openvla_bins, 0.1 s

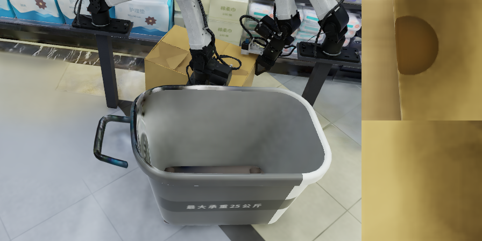R 311 -194 1459, -34 62 71, 44 -56 70, 0. L 84 -96 1368, 7 43 90, 90 37 -25, 0. Camera 1203, 4 -64 -76

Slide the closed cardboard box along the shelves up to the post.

129 128 129 128 128 127 0 128 128 128 128 128 128 0
